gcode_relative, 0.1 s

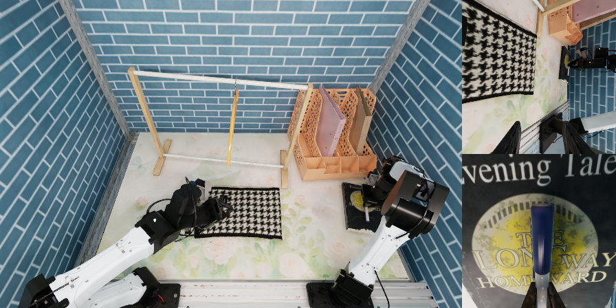R 321 -514 38, -1 0 -100, -27 -96 0, 9. L 207 59 200, 41 -74 -53, 1 -58 81, 41. Camera -132 53 881, 65 -1 -76, 0 -100 1

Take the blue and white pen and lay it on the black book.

T1 G91 G1 X0.0 Y0.0 Z0.0 A0.0 B0.0 C0.0 S31.7
T2 G91 G1 X0.0 Y0.0 Z0.0 A0.0 B0.0 C0.0 S41.5
